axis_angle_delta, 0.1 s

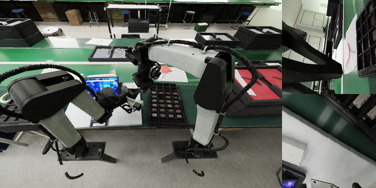R 285 -16 143, 6 6 -100, -82 -56 -8, 47. L 282 -1 135, 57 -82 -2, -16 -9 -98, 1. Camera -77 -1 558, 62 -2 -79, -2 -100 1

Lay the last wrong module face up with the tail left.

right position: 0.4 -0.6 2.5; rotation: 0.50 -0.86 0.00 2.9; gripper: 4.8
left position: -0.1 0.0 -0.2; rotation: -0.57 0.82 -0.01 32.2; gripper: 0.0
